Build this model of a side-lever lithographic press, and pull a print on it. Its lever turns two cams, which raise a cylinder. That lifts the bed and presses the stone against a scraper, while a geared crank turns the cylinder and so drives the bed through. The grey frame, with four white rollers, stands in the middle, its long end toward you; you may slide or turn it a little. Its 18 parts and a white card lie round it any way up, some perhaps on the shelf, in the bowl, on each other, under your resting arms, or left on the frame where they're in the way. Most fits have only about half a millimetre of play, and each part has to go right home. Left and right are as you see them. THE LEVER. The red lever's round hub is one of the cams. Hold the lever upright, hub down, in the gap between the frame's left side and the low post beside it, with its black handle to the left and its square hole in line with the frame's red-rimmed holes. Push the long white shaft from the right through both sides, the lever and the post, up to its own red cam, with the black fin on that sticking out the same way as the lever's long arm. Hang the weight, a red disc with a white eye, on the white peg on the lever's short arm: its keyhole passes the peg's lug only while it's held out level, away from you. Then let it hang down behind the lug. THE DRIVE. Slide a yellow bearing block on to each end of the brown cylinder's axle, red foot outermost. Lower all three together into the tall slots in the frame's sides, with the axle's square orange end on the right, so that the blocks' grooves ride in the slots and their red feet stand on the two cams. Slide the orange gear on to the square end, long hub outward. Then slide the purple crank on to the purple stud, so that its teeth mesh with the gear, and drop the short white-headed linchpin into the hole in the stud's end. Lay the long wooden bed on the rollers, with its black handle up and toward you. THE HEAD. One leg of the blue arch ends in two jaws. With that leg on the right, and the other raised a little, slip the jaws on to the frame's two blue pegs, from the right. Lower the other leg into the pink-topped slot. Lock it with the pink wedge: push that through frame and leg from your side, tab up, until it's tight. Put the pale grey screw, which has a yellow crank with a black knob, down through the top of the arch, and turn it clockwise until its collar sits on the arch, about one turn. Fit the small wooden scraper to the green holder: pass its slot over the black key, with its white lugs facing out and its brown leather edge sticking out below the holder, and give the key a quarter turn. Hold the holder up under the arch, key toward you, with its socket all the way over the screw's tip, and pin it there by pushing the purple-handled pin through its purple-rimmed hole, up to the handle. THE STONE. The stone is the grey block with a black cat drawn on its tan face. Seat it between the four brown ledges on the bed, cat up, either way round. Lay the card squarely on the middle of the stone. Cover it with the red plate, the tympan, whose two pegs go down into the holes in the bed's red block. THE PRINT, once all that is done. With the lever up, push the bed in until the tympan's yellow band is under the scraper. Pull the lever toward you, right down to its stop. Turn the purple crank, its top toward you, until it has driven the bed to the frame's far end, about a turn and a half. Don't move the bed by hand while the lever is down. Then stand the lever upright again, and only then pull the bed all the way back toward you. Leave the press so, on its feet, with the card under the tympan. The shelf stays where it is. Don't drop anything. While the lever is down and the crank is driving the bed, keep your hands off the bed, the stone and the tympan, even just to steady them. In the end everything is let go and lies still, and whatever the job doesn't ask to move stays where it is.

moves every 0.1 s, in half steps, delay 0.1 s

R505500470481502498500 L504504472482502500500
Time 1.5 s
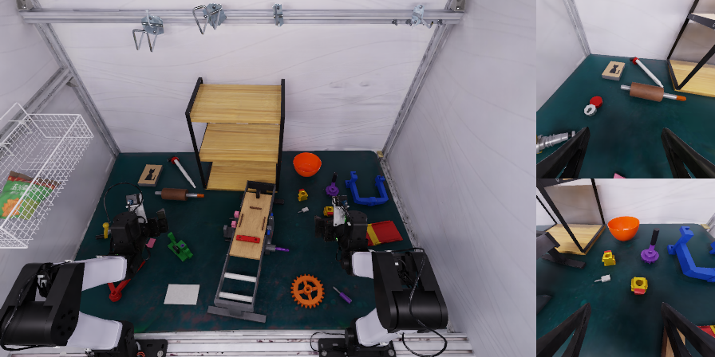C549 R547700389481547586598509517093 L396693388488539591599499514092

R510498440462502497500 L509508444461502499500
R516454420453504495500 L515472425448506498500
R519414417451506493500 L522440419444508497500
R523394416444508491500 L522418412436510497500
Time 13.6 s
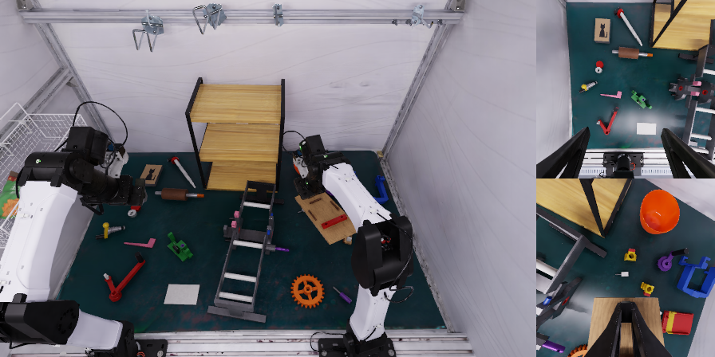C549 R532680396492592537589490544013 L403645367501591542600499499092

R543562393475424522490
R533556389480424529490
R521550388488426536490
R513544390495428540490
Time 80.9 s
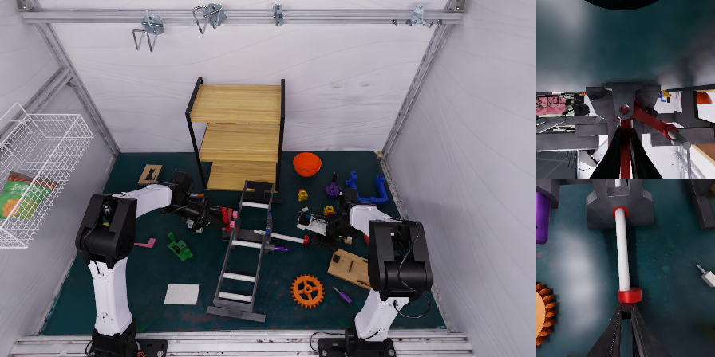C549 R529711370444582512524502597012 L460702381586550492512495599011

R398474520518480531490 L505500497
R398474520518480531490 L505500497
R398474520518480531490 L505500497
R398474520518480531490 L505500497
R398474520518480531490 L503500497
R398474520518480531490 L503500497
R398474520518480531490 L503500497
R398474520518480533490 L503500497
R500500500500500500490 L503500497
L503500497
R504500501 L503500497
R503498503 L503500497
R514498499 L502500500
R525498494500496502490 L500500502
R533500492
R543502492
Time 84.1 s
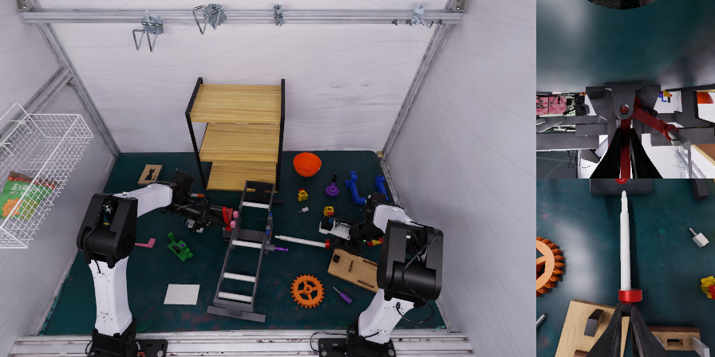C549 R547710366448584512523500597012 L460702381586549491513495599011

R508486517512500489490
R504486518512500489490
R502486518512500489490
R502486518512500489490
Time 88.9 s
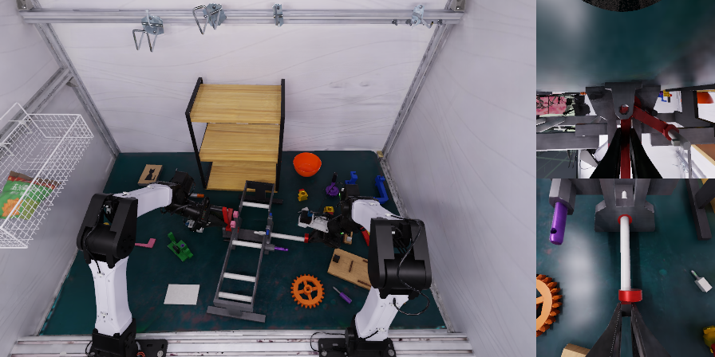C549 R528708371443581508516501599012 L460702381587549491513495599011

R461500509503506495490
R462500511503504495490
R462498511503504495490
R462500511503504495490
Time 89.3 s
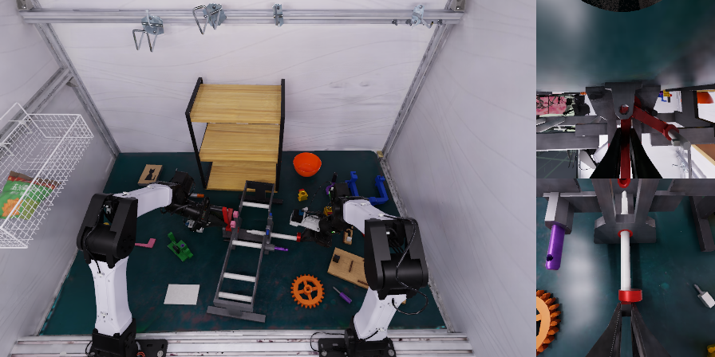C549 R522708371443581508517502599012 L460702381587549491513495599011

R461500509
R461500509503500495490
R473500506
R483500506
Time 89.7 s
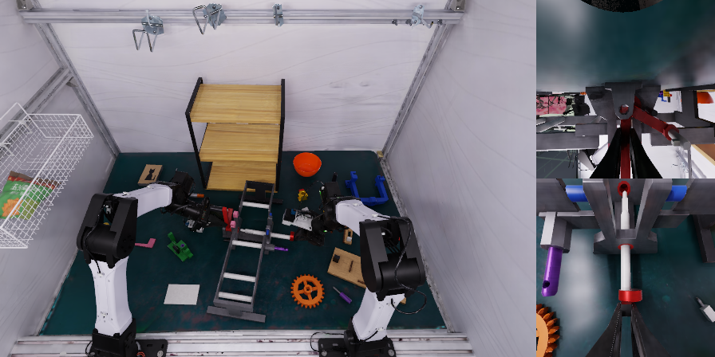C549 R517707372443582509517501599012 L460702381587549491513495599011

R491502504
R493502504
R493502504
R493502504
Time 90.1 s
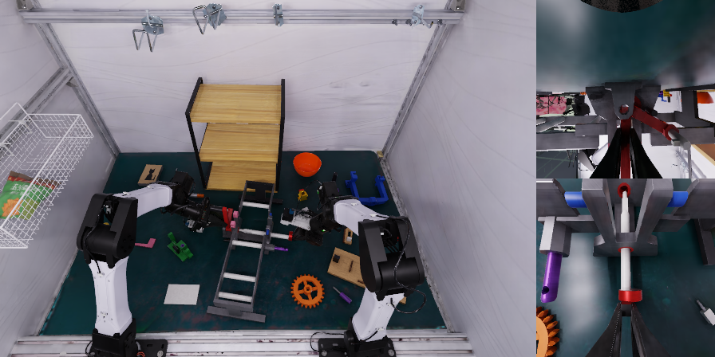C549 R516707372443582509517501599012 L460702381587549491513495599011

R495502503
R497502503
hold
hold
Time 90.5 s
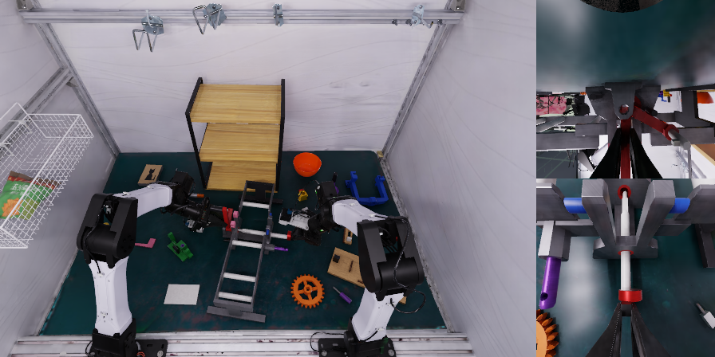C549 R515707373444582509517500599012 L460702381587549491513495599011

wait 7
R495498503500500502490
R485494506501500504490
R477494507 L500500498
R473496508 L499500496
R471496509 L499500496
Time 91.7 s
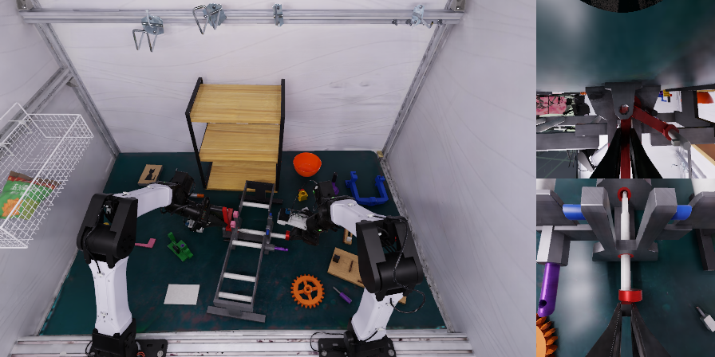C549 R513707373444582509516500599012 L460702381587549491513495599011

R471496509 L499500496
R472496511
R471496509
R465496510501498504490
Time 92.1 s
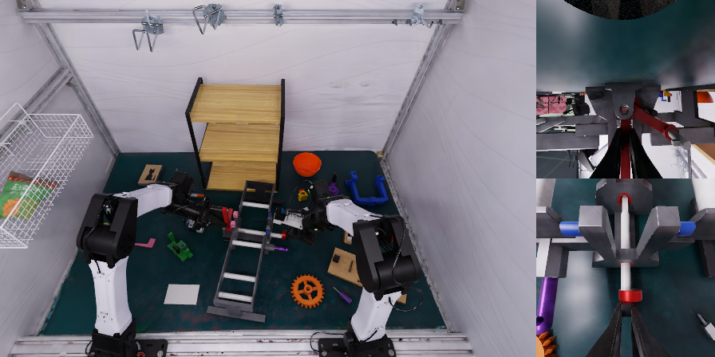C549 R511707373445583509517500599012 L460702381587549491513495599011

R457496510501496506490
R459496510502496508490
R465494508502496508490
R481494505502498508490
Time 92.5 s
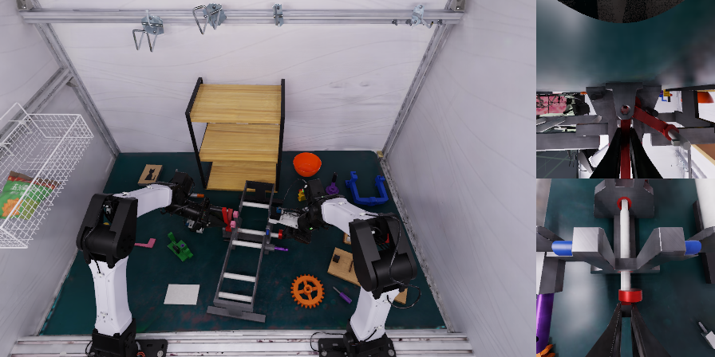C549 R508708374446583509516500599012 L460702381587549491513495599011

R483496506502496508490
R481494507502496508490
R481494507502496508490
R483494506502496508490
R483496506504498507490
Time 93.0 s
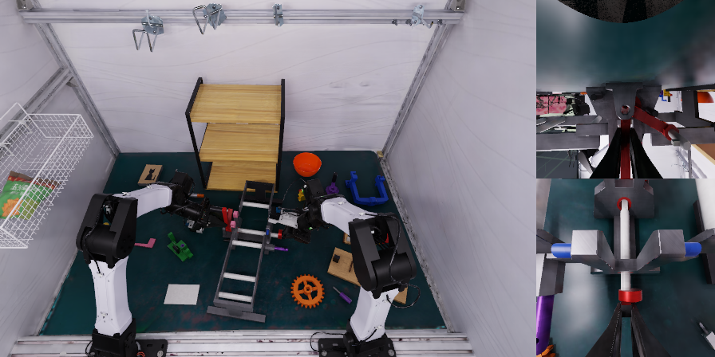C549 R508708374446584508516501599012 L460702381587549491513495599011

R485496506504498507490
R485496506504498507490
R485496506504496507490
R485496506504496507490
R485496506504496507490
R485496506504498507490
R485496506504498507490
R485496506504498507490
R485496506504496507490
R485496506504496507490
R485496506504496507490 L500500500500500500532
R485496506504498507490 L500500500500500500532
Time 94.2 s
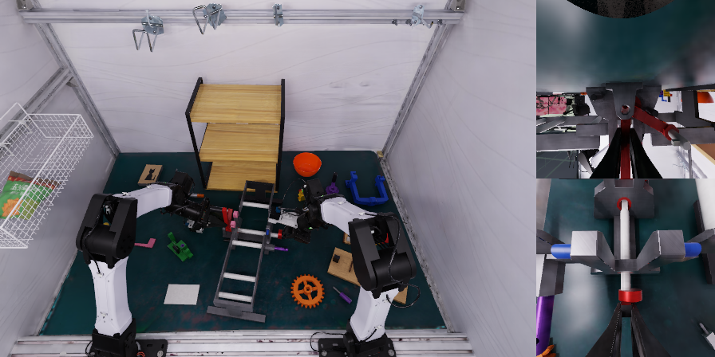C549 R507708374445583508516501599012 L460703381586549491513495599018

R487496505504498507490 L500498500500500500524
R495496503503498505490 L496498501
R497496503 L494498501
R497496503 L494496501
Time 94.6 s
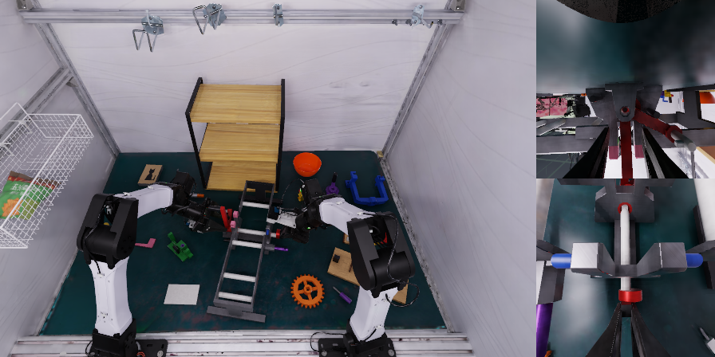C549 R506708374444583508515501599012 L461703381586550491514494599042

R499496502 L496498501
R499496502
R499496502
R500496502
R500496502
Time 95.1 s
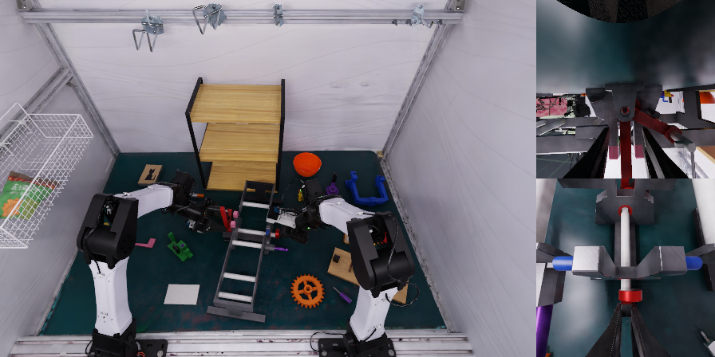C549 R506708374443582508515500599012 L461703381586550491514494599042

R502496501
R502496501
R502496501
R500496502
hold
